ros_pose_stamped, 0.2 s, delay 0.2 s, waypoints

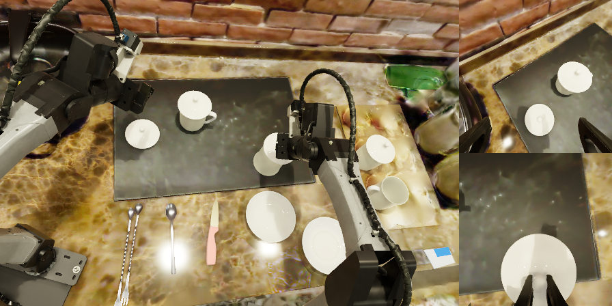R 435 -176 147, 46 15 -88, 30 -95 0, 16. L 395 227 258, 74 -15 -66, -20 -98 0, 92. Camera 1 14 862, 45 -7 -89, 25 -95 20
right_pose: {position: {x: 0.4349, y: -0.1759, z: 0.1473}, orientation: {x: -0.957, y: -0.147, z: -0.247, w: 0.040}}
right_gripper: {position: 0.0162}
left_pose: {position: {x: 0.3955, y: 0.2271, z: 0.2576}, orientation: {x: 0.906, y: -0.090, z: 0.411, w: 0.041}}
left_gripper: {position: 0.0918}

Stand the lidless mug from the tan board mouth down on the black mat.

right_pose: {position: {x: 0.4264, y: -0.1944, z: 0.1986}, orientation: {x: -0.958, y: -0.146, z: -0.245, w: 0.037}}
right_gripper: {position: 0.0488}
left_pose: {position: {x: 0.3954, y: 0.2271, z: 0.2574}, orientation: {x: 0.906, y: -0.095, z: 0.411, w: 0.041}}
left_gripper: {position: 0.0932}
